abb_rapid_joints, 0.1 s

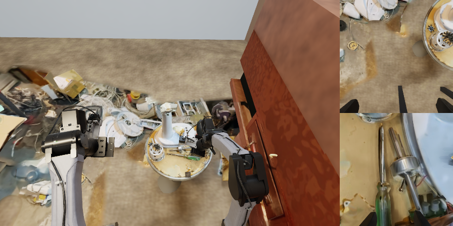R joints 8 108 75 -40 -21 -69, 393 -114 68, 21 40 -89, 97 -22 13, 45. L joints 13 76 98 -84 7 11, 272 273 311, 46 -2 -89, 0 -100 2, 92. Camera -62 26 893, 66 -3 -75, -2 -100 2
T_ROB_R: MoveAbsJ [7.6,107.9,74.7,-40.1,-20.9,-69.0], vmax, fine, tool0;
T_ROB_R: g_MoveTo 44.8;
T_ROB_L: MoveAbsJ [13.0,76.2,98.1,-84.5,7.4,10.8], vmax, fine, tool0;
T_ROB_L: g_MoveTo 92.0;

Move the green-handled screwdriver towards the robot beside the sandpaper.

T_ROB_R: MoveAbsJ [6.9,107.6,73.1,-40.1,-22.7,-69.7], vmax, fine, tool0;
T_ROB_R: g_MoveTo 44.0;
